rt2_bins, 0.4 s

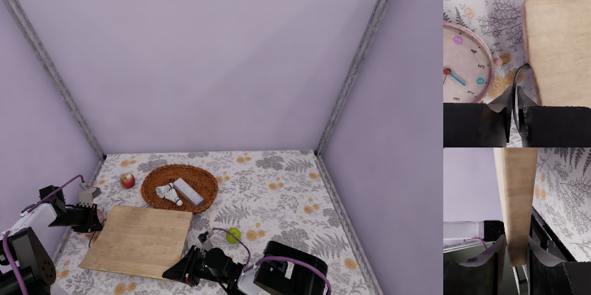R 146 109 101, 27 93 -24, -8 -22 -97, 24. L 322 410 73, 43 -34 -84, -28 -93 24, 5. Camera -75 -62 885, 71 0 -71, -2 -100 -1

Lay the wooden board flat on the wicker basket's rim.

0 128 128 129 129 129 129 255 128 128 129 127 127 127 255
